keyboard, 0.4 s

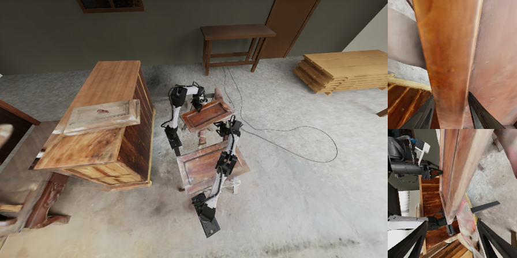R 189 832 578, -64 42 64, 37 90 -23, 85. L 34 877 825, 9 100 -4, 48 -8 -87, 55. Camera 1667, 0 83 56, 100 0 0

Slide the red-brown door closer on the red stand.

L> a18 r1 s17 q8 x40
